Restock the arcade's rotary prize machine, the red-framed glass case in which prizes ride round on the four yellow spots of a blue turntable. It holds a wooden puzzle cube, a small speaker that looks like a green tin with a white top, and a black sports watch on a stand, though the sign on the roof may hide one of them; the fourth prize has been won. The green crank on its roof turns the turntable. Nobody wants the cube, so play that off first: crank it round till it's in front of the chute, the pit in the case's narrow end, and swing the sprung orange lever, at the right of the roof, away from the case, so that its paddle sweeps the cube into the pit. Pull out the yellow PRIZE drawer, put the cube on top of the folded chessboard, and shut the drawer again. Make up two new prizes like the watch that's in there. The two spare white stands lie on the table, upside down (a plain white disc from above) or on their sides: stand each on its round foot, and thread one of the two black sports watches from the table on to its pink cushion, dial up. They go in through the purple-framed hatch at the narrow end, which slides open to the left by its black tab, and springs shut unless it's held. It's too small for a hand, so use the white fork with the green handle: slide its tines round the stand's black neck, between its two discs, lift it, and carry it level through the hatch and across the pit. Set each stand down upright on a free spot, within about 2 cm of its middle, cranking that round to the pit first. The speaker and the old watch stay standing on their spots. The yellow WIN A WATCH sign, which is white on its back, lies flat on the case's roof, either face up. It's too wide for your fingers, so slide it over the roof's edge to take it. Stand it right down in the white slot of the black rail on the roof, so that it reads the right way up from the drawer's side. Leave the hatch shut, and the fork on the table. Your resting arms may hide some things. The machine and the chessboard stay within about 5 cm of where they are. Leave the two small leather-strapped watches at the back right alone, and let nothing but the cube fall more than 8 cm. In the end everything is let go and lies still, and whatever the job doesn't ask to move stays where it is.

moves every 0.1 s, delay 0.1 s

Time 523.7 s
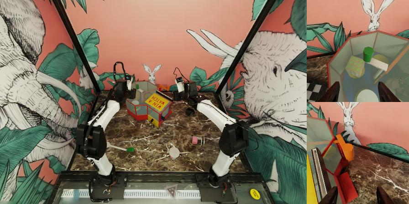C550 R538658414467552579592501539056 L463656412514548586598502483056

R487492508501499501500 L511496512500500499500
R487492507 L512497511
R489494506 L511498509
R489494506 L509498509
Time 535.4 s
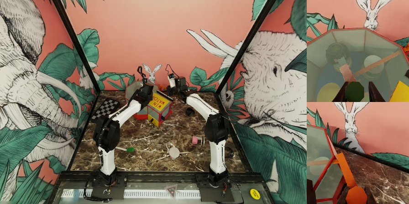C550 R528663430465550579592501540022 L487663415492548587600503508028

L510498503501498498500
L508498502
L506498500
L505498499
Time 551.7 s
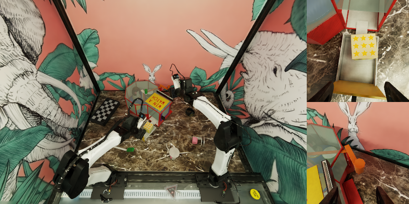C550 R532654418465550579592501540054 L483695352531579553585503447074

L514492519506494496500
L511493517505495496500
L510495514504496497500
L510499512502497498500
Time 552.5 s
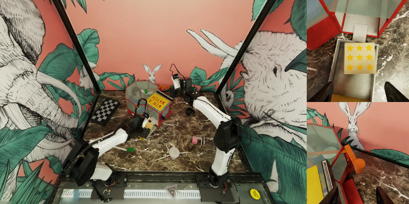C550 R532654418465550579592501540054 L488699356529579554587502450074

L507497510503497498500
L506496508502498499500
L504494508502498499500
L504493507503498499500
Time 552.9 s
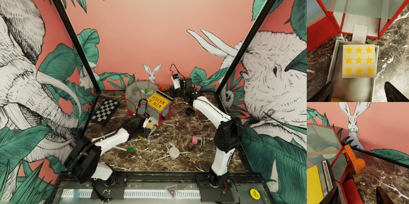C550 R532654418465550579592501540054 L488700356529579554587502451074

L504493506503498498500
L504494506502498498500
L503494505
L502496504
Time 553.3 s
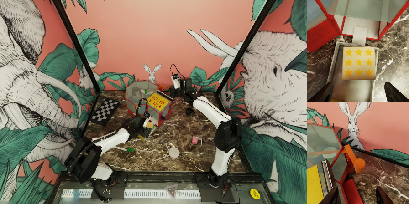C550 R532654418465550579592501540054 L489699357529578556588502452074

L501498502
hold
hold
hold
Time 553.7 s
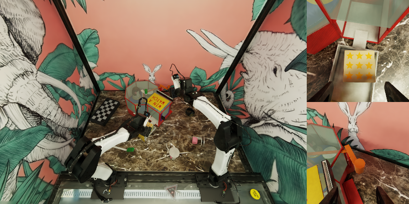C550 R532654418465550579592501540054 L489698358529577557588502453074

L505505507502501500500
L510510515503501499500
L511518517
L510521517502501500500
L508514514
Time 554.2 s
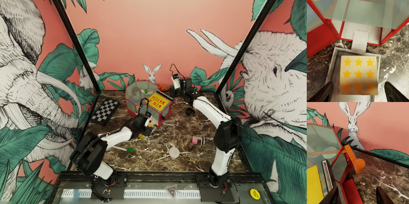C550 R532654418465550579592501540054 L492706362529578556588502453074

L506509512
L505504509502501500500
L503502508
L502502505
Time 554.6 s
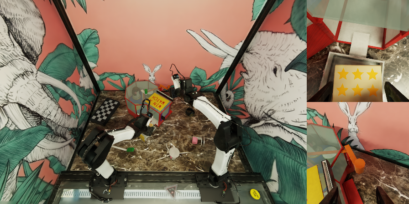C550 R532654418465550579592501540054 L494708364529577557588502453074

L500502503
L499501502
hold
L499500501500501501471
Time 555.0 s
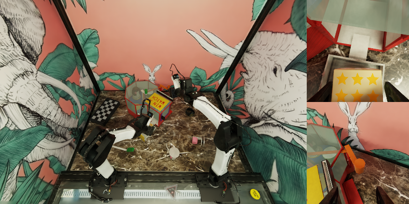C550 R532654418465550579592501540054 L494708365529577557588502453074

L499500501500501501471
L498500500500501501483
L498501500500501501491
L499501499500501501491
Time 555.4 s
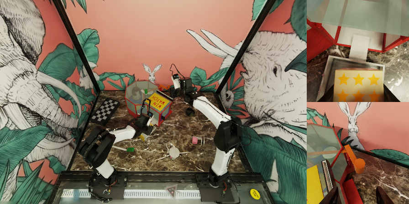C550 R532654418465550579592501540054 L494708365529577557588502452055

L500501499500501501491
L497493495497501502490
L494485491495500503490
L496471491496501502490
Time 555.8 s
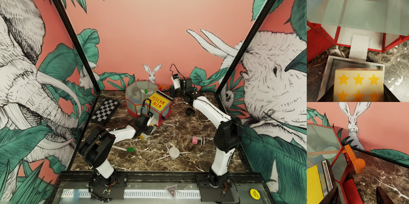C550 R532654418465550579592501540054 L494708364528578555587503451055

L499458493
L498452499501503498490
L494454502501505497490
L480468505500505498490
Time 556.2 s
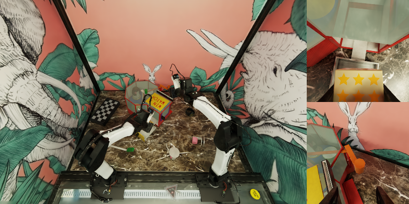C550 R532654418465550579592501540054 L494695365529578555586504449055

L467478508499504498490
L467485507499504498490
L468485508500505498490
L471482510501506497490
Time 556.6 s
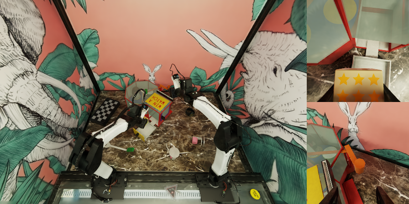C550 R532654418465550579592501540054 L482692369529580553586503449055

L468479514502506497490
L479482509502505497490
L479485508502505497490
L477489508500505497490
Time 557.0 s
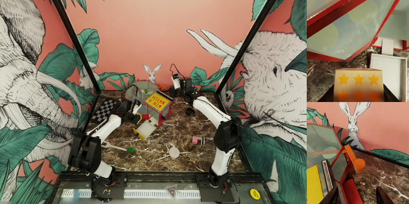C550 R532654418465550579592501540054 L470688374530579554585503448055

L470489512500505497490
L476491511501504497490
L478495509500505497490
L477497508499505497490
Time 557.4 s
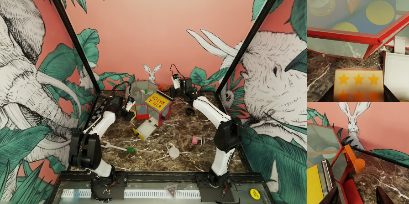C550 R532654418465550579592501540054 L460686379530578555585504448055

L471496513499505497490
L477495510500503497490
L478496509500504497490
L478497508499505497490
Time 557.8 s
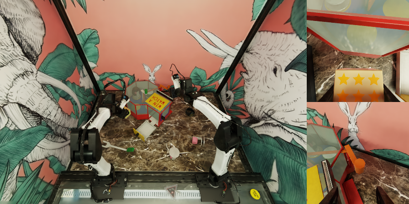C550 R532654418465550579592501540054 L449686384530578554585504447055

L471498513499505496490
L477498509499503496490
L478499507499504496490
L478500507499505496490
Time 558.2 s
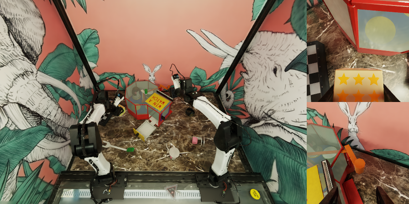C550 R532654418465550579592501540054 L439687388529579554585504448055

L472500512500505496490
L478500508500503496490
L478501506499503496490
L479501507499504495490
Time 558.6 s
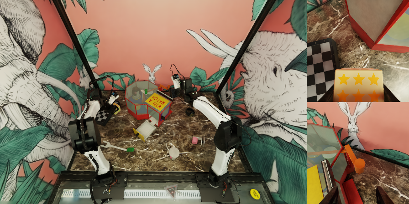C550 R532655418465550579592501540054 L428688392529579554585504447055

L472502512499504495490
L466504514499503495490
L466506513499503495490
L470505513500503495490
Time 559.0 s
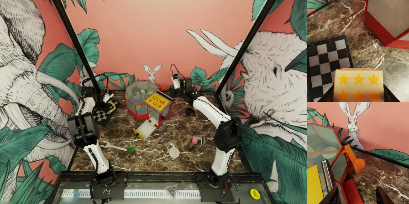C550 R532655418465550579592501540054 L415689399530579554584505446055

L482503507500503495490
L485503507500503495490
L487503508501503495490
L487503511502502495490
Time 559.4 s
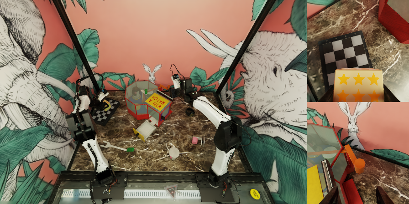C550 R532655418465550579592501540054 L407691404530579554583506445055

L488504508502501495490
L494502503501501495490
L501504500500501495490
L505506498499502494490
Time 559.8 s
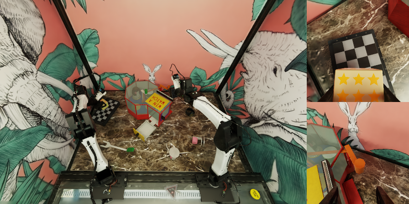C550 R532655418465550579592501540054 L402693406529578555583508446055

L506508497499501494490
L506511496499501494490
L506511496499501494490
L506513495498501493490
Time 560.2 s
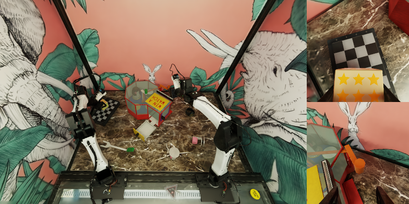C550 R532655418465550579592501540054 L402694406529578555583507445055

L506513495498501493490
L506511495498501493490
L506509495499500494490
L506506496499500494490
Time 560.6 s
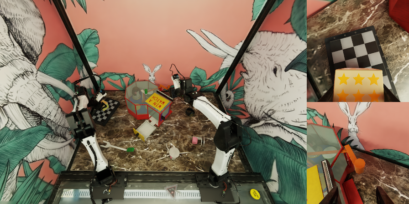C550 R532655418465550579592501540054 L402696406530579554583506445055

L506505496499500494490
L506502497500500494490
L506502497500500494490
L505502497499500495490
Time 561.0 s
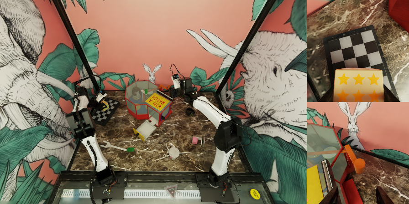C550 R532655418465550579592501540054 L403697405532578554583505444055

L503501497499500496490
L502501498
L502501498
L502502498
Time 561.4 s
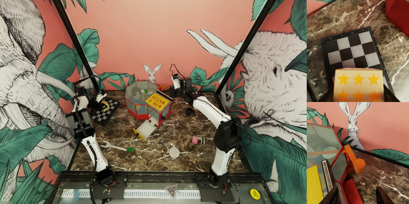C550 R532655418465550579592501540054 L403697405534577554583503444055

L501502498
L501502499
hold
hold
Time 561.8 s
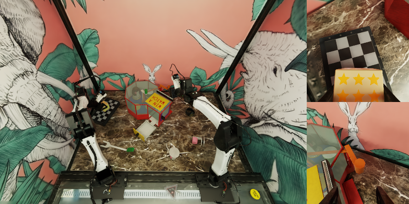C550 R532655418465550579592501540054 L404697405534577553583502444055

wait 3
L499503501502500500490
L499506501
L499509502504499500490
L498504503504499501490
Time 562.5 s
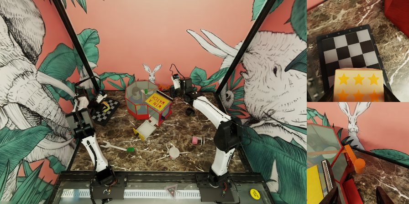C550 R532655418465550579592501540054 L404700404535577553583500444055

L497502504504499501490
L497502502
L498503500
L498503499
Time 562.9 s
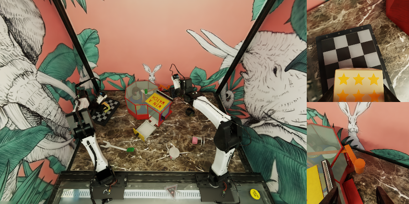C550 R532655418465550579592501540054 L404700405535575556583502445055

L499503498
L499503498
L499503498
L499503498499500502526
